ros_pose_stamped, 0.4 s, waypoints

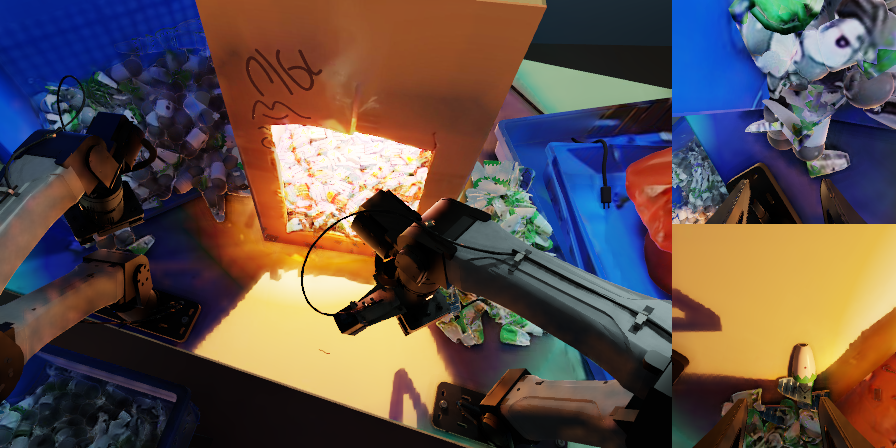R 105 -123 463, 1 2 -100, 73 68 2, 52. L 92 394 463, 0 42 -91, 80 -55 -25, 51. Camera -131 -88 1107, 47 15 -87, 30 -95 0
right_pose: {position: {x: 0.1053, y: -0.1226, z: 0.4632}, orientation: {x: 0.399, y: 0.917, z: 0.012, w: 0.002}}
right_gripper: {position: 0.0516}
left_pose: {position: {x: 0.0916, y: 0.3941, z: 0.4635}, orientation: {x: -0.874, y: -0.436, z: -0.095, w: 0.192}}
left_gripper: {position: 0.0509}

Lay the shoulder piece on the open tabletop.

right_pose: {position: {x: 0.1239, y: -0.1552, z: 0.4559}, orientation: {x: 0.355, y: 0.934, z: -0.012, w: 0.033}}
right_gripper: {position: 0.0519}
left_pose: {position: {x: 0.0917, y: 0.3948, z: 0.4634}, orientation: {x: -0.874, y: -0.436, z: -0.094, w: 0.194}}
left_gripper: {position: 0.0498}
